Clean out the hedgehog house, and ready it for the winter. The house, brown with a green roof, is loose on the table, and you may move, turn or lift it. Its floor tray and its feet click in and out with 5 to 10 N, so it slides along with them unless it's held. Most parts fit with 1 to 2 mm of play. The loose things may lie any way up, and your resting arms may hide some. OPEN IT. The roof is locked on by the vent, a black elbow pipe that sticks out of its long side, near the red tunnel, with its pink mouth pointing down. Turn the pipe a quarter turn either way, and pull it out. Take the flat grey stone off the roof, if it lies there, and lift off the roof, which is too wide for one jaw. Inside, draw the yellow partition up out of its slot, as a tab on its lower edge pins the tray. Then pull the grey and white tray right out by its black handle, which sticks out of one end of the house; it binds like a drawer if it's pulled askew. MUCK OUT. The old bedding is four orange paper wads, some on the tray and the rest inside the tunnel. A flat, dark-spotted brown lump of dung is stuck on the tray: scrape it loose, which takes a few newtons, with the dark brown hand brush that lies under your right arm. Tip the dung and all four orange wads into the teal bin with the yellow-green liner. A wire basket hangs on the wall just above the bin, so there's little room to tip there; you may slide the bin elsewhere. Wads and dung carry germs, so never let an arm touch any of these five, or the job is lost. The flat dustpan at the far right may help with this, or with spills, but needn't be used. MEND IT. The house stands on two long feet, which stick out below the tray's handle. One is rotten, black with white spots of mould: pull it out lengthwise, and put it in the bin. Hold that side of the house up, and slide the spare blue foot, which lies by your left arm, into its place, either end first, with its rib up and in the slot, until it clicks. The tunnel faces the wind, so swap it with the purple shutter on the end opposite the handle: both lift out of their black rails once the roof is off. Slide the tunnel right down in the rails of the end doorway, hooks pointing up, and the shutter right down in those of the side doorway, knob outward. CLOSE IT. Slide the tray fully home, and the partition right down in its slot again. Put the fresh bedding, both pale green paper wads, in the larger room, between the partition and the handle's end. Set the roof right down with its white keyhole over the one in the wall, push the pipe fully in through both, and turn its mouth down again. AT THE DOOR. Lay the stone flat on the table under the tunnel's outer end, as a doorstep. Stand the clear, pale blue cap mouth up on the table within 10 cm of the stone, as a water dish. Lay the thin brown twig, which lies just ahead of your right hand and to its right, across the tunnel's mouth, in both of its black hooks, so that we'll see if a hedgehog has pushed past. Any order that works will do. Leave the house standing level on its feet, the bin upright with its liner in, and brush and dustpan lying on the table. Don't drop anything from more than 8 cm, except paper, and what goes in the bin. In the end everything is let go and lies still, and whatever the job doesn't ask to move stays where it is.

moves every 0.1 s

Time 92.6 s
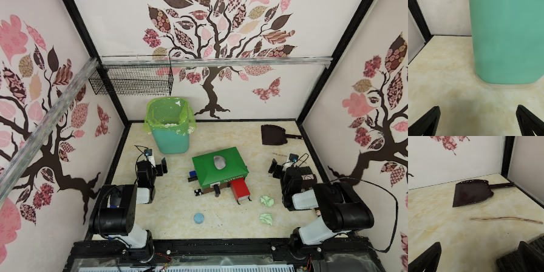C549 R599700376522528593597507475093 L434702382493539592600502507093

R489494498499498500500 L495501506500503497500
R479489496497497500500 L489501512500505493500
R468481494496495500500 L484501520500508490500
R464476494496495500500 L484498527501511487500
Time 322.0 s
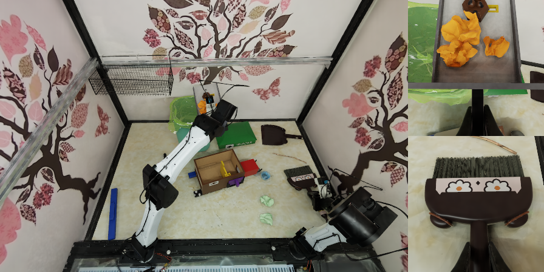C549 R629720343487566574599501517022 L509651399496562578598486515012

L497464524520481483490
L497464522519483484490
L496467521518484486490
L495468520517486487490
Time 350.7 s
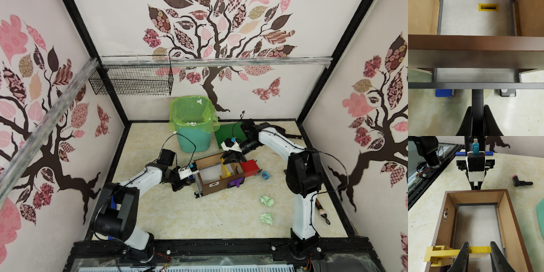C549 R520683366418551474471502596026 L480710353555582517531498405012

R487489494499497507490 L533479521512508487500
R486487493498497509490 L536475523513509486500
R484485492498497510490 L538471524515510484500
R484483492498497511490 L542467526516511482500
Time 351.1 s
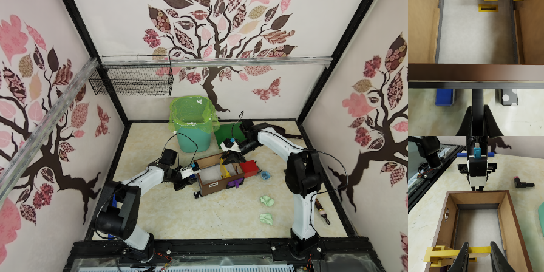C549 R519683365418550473470502595026 L482710354556581517530499405012

R484483492498497511490 L542467526516510482500
R484483492498497511490 L541467526516510482500
R488487495499498509490 L534472522514509485500
R492490497499498507490 L529477519512508488500
R494492498500499505490 L525480517510507490500
R494492498500499505490 L524481517510507490500
R496493500500499504490 L521483515509506491500
R498495501501500503490 L519486514508505493500
R499496501 L517488513507505494500
R500497502501500502490 L515489512506504495500
R501498503502500501490 L513491510506504496500
R503499504502501500490 L511493509505503497500
R504500504 L509495508504503497500
R504500504 L509494508504503497500
R503500504 L509494509504503497500
R503500504 L509494508504503497500
R503500504 L509494508504503497500
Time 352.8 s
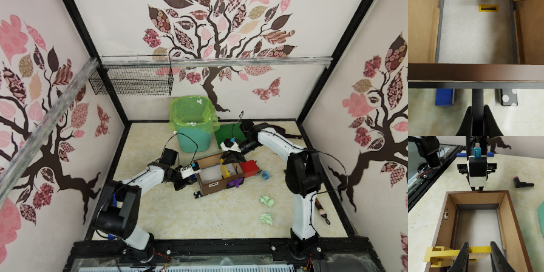C549 R519683365418550473470502595026 L483710354556581517531498405012

R503500504 L509495508504503497500
R503500503 L509495509504503497500
R502500503 L509495508505503497500
R501500502 L509495508505503497500
L508495507505502497500
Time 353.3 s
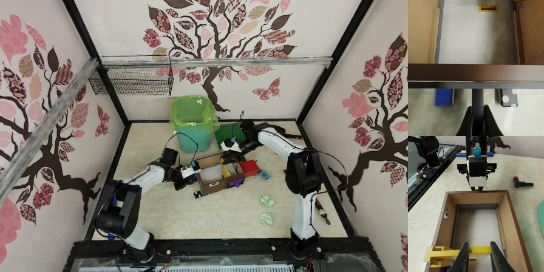C549 R520683366418550473470502595026 L483710354556581517531498405012

L507495507504502497500
L507495507504502498500
L506495505504502498500
L505495505504502498500
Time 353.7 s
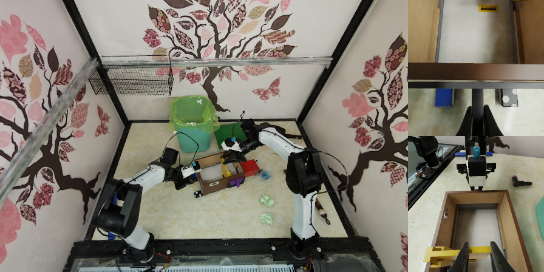C549 R520683366418550474471502596026 L483710355556581517531499405012

L505495504504502498500
L505495504504502498500
R502505502503499497490 L501498501502501499500
R504510503505499495490 L498501497500500500500
R504518503504499495490 L498501497500500500529
R504526503504499495490 L498501497500500500529
R504526503505499495490 L495503497500499502519
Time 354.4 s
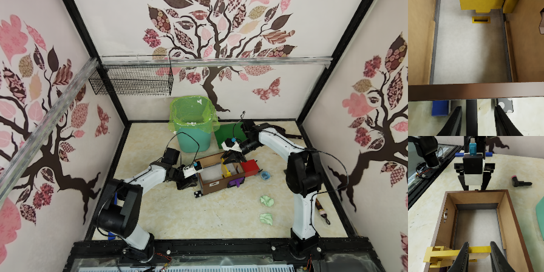C549 R520684366417549474471501596026 L487708354561578515527498404039

R504530503505499495490 L487506499500496505500
R504533503505499493490 L486507499499496505500
R504533503504499493490 L487507498499496505500
R505529503504499492490 L488506499500497505500
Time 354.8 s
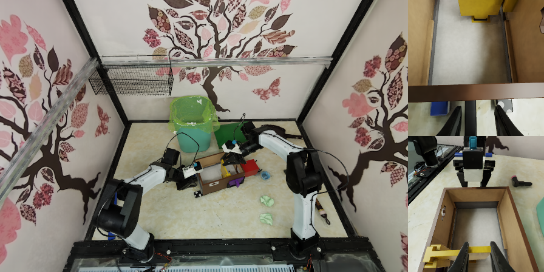C549 R520686366416548474471500596026 L486709354560579516528498404040

R505526503503499492490 L490504499500497504500
R504521502502499493490 L490498498500498503500
R503516501501499494490 L490494497
R502514500500500495490 L490492496
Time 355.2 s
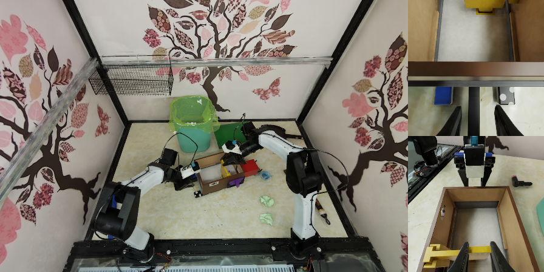C549 R520687366416548475471500596026 L483708354557580518530500405040

R501511500500500496490 L492493496
R502511500500500496490 L496495496
R502511500500500496490 L499496498
R502511500500500496490 L501497499
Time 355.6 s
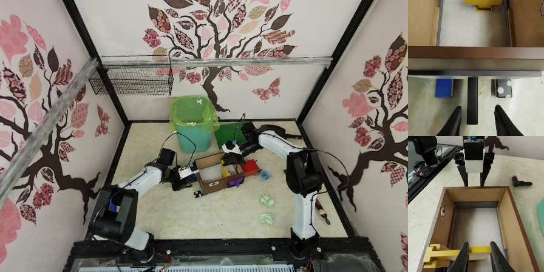C549 R520687366416548475471500596026 L481708352556581517530499405040

R502511500500500496490 L501497500
R502511500500500496490 L501497501
R502511500500500496490 L501497501
R502512500500500496490 L502497502
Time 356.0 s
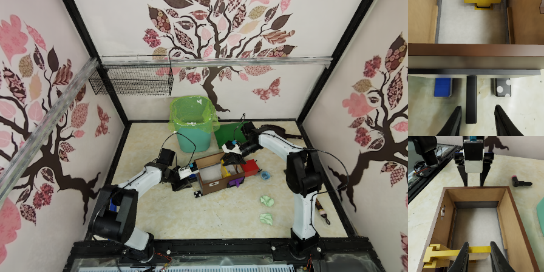C549 R520687366416548475471500596026 L480708352556581517530499405040

R502511500500500496490 L502496502
R502511500500500496490 L502496502
R502512500500500496490 L502497502
R502511500500500496490 L502498501
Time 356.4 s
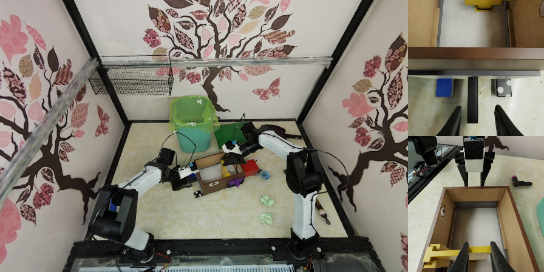C549 R520687366416548475471500596026 L481707353556581517530499405040

R501511500500500496490
R502511500500500496490
R502511500500500496490
R502512500500500496507
R502511500500499496500
R502511500500500496500
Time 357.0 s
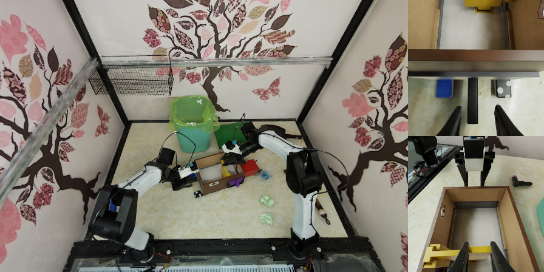C549 R520687366416548475471500596026 L481707353557581517530499405040

R502511500500500496500
R502511500500500496500
R502511500500500496500
R501511500500500496500
R502514500500499495500
R502516501501499494500
R502519502502499493500
R502521502502499493500
R502521502502499493500
R502521502502499493500
R501516501501499494500
R500511500500499496500
R500511500500499496500
R500511500500499496500
R500511500500499496500
R500511500500499496500
R500511500500499496500
R500511500500499496500
R500511500500499496500
R500511500500499496500
R500507500500499496500
R501502500500499496500
R501498500500499496500
R502494500500499496500
R502495500500500497500
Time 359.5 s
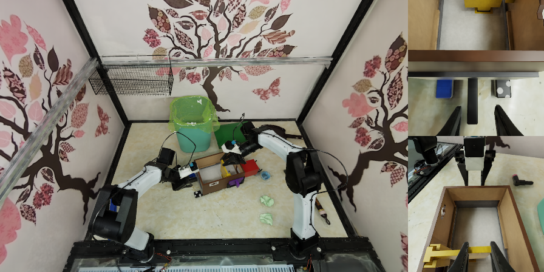C549 R520687366417549474470500595027 L481707353557581517530499405040

R502495500
R502495500
R502495500
R503501502501500496500
R504507503502500495500
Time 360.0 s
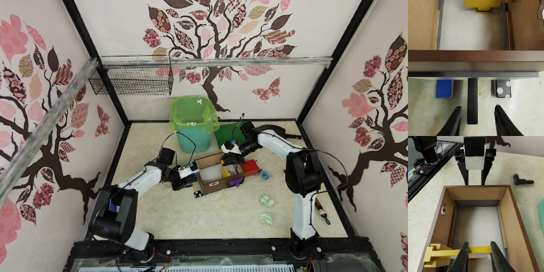C549 R520687366417550474470500595027 L481707353557581517530499405040

R506514504504500494500
R507520506505500493500
R507522506505500493500
R507523506505499493500
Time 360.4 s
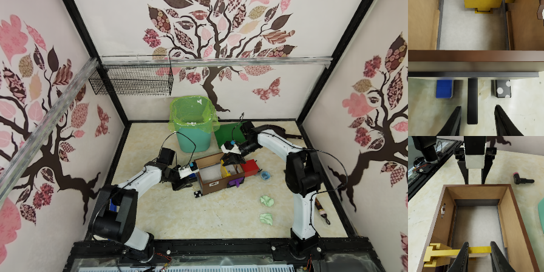C549 R520687366419552474470500595027 L481707353557581517530499405040

R507525506504500493500
R507525506504500494500
R506523505503500495500
R506524505503500496500
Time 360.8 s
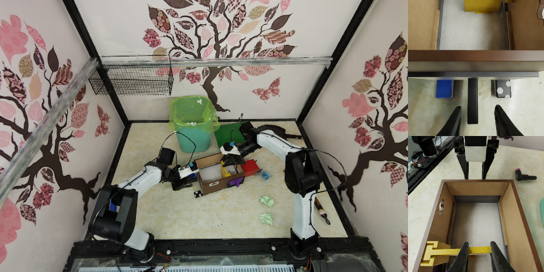C549 R520689366420554474469499595027 L481707353557580517530499405040

R507526506503500495500
R507528506503500495500
R507528506503500495500
R507527506503500495500
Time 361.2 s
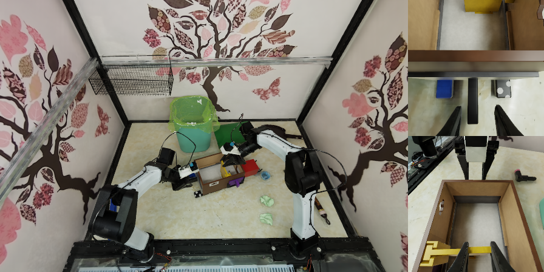C549 R520689366419553474469499595027 L481707353557580517530499405040

R507527506503501495500
R507527506503501495500
R506522505502501496500
R505517503501501496500
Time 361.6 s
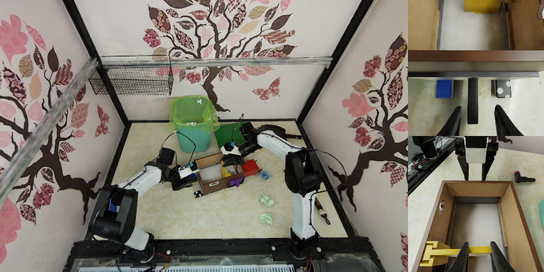C549 R520689366419552474469498595027 L481707353557580517530499405040

R503513502499501498500
R502508501498501499500
R503509502
R503509502
R503509502
R503509502
R503509502
R503509502
R503509502
R503509501
R502505501499501499500 L490501495501499499500
R500500501500500500500 L480501491502498499500
R500501501500500500530 L474502477504497495505
R500501501500500500530 L475502465506497492500
R501500499498500500519 L485501466506499492500
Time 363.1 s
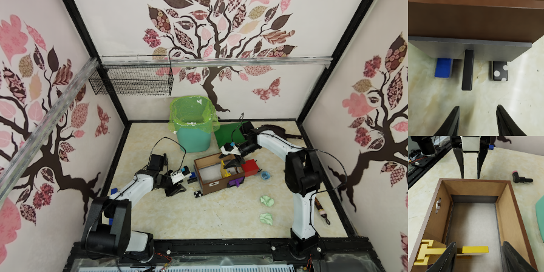C549 R520689368419553476468495595056 L473708346559578523536500407044

R501500497496500500500 L508500471507503487500
R501500496495501500500 L526499476507506483500
R501500496495501499500 L525501480505505485500
R501500495495501499500 L526501491505504483500
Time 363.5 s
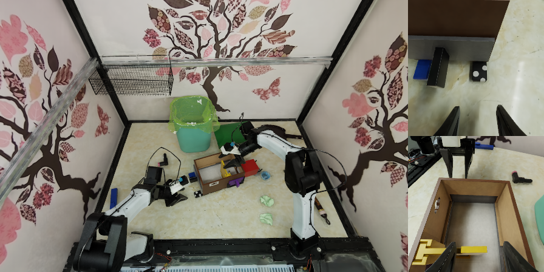C549 R520689368419553476468494595056 L476709339568569525533501406044

R501500496496501500500 L525501502506503481500
R503489497496501500500 L524507505505503484500
R504479498497500500500 L522511505504502487500
R501470490499501497500 L516503506505502491500
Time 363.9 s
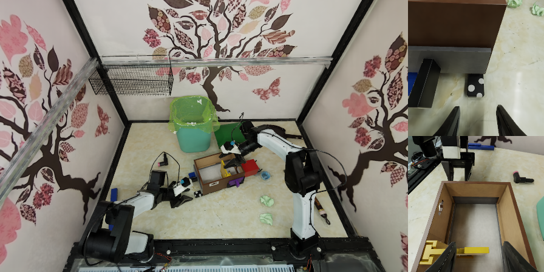C549 R520687367419553475468497595056 L482713340577559525532499405044

R497466481501501493500 L510498505505501494500
R492479468502501489500 L506495502504501496500
R487486460505502486500 L504498498501501497500
R487495460506503486500 L503500495
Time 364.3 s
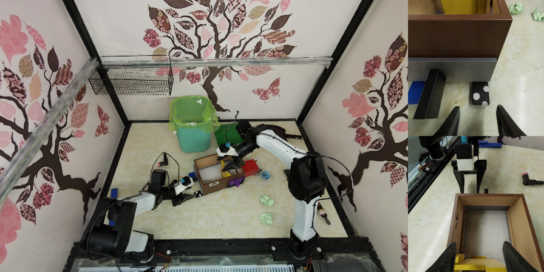C549 R516682357425561473467501594056 L484712342579555527532502405044

R493501478505504489500 L502501494
R495503489506505491484 L502502494
R496504492506504492484 L501502495
R496502489506504493491 L501501498
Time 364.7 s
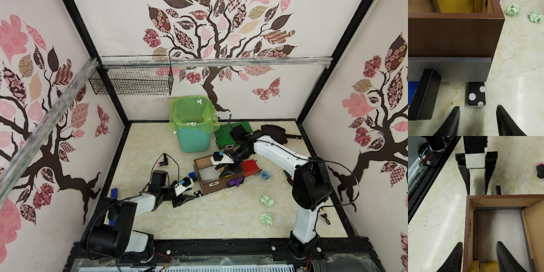C549 R514685350432569474468505595041 L484712340580555526531500405044

R494497487507502495500
R495495490507502496500
R498495496506503498500
R499497498506503499500
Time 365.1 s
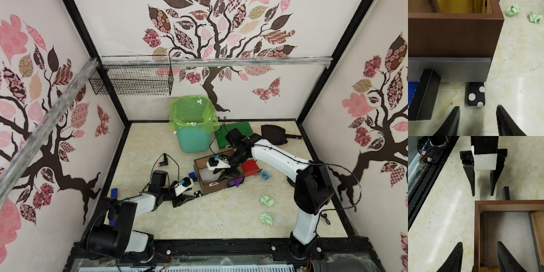C549 R512686346436573475469505595041 L484712340580554526531500405044

R499499499506502499500
R498499498506501500500
R497499498506501500500
R498499499506501501500
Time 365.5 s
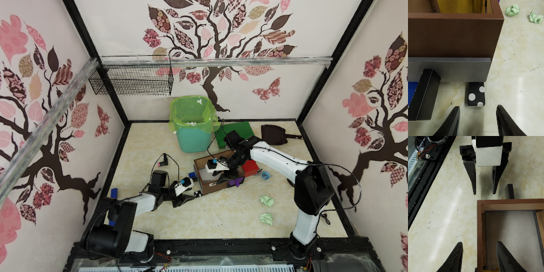C549 R511688345438575475469506595041 L484712340580554526531500405044

R499496501506501501500
R500492502506501502500
R500491502506501502500
R500491502506501502500
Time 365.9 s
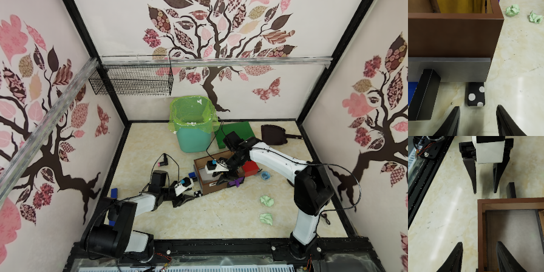C549 R511689345439575476470506595041 L484712340580554526531500405044

R500491502506501502500
R499491502505500502500
R499495502503500502500
hold
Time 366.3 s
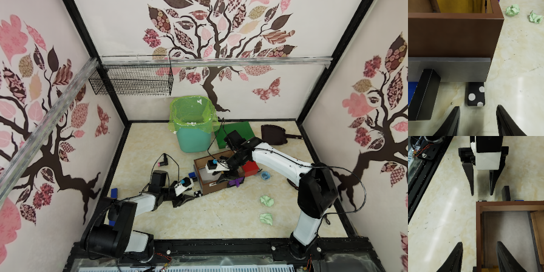C549 R511686345437575480470501595041 L484712340580554526531500405044

hold
hold
hold
hold
R498509499 L503505502
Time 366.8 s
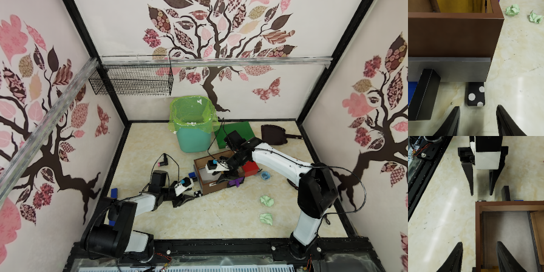C549 R511687345437575480470500595041 L484712340580554526531500405044

R497516498501500499500 L506509504
R496519497 L507511505
R495517499 L506510507
R494513502 L505508508503498500500
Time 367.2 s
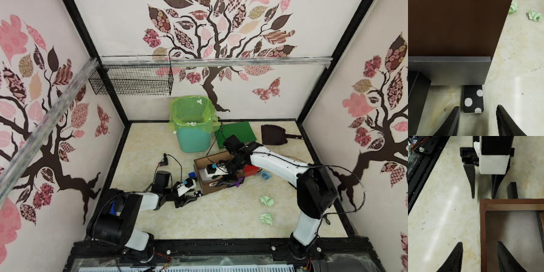C549 R510692344438576480469501595041 L487716340581554523529498404044

R495511503 L505508508503497500500
R496511502 L504507508503497500500
R497510501 L502505508503497501500
R497508501 L501504508503497501500
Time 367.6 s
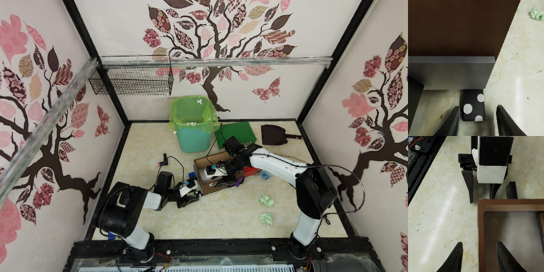C549 R510694344437575481470499595041 L489718341581554523528498404044

R498507501 L502505508503497501500
R498507500 L503507507502497501500
R499507500 L502506506502497501500
R499507500 L499503506502497501500
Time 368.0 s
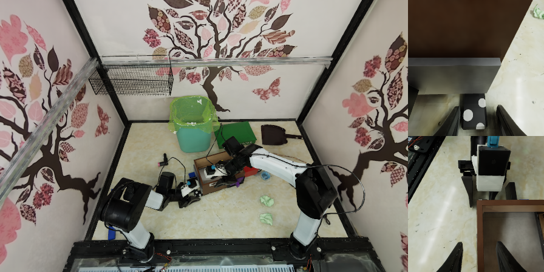C549 R509694344437575481470498595041 L491720342581553523528499404044

R499506500 L498501506502497501500
R500506500 L497501505502497502500
R500505500 L497501504501497502500
R500503500 L497502504501497502500
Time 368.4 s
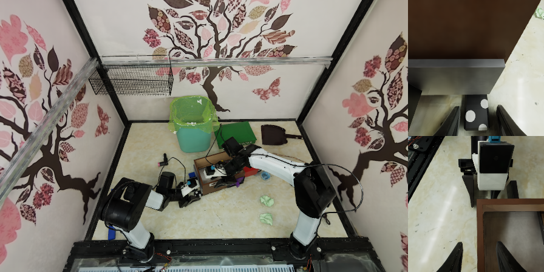C549 R509695344437576481470500595041 L490720343581553525530499404044

L498501503
L498500502
hold
hold
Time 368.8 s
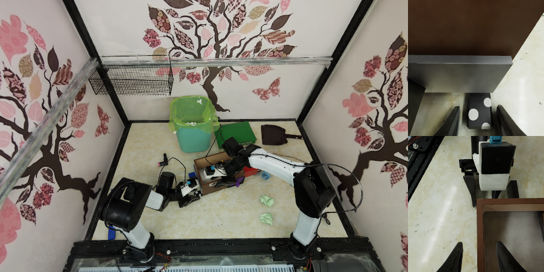C549 R509695344437576481470500595041 L490720343580554526531500405044

hold
hold
R500500500500500500460 L500499500501500499460
R500500500500500500460 L500499500501500499460
